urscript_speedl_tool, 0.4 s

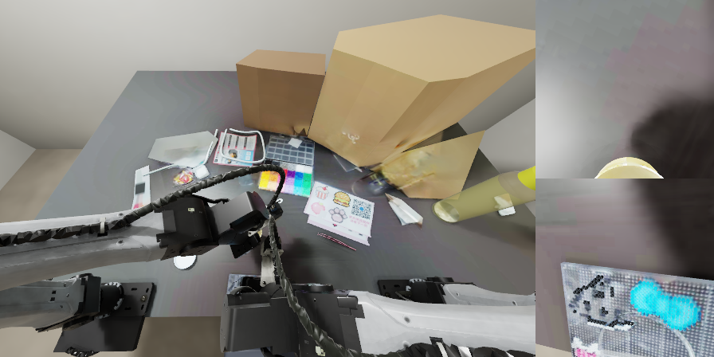R -19 467 -31, -34 93 12, 94 35 -4, 71. L -35 483 100, 34 93 15, 44 -2 -90, 39. Camera 541, 1 87 50, 100 -1 0

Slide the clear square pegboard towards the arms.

speedl(in_tool([-0.002, 0.000, 0.001, 0.00, -0.01, 0.00]), a=5) # right
rq_move(65) # right
speedl(in_tool([-0.001, 0.000, 0.001, 0.00, -0.01, -0.01]), a=5) # left
rq_move(159) # left
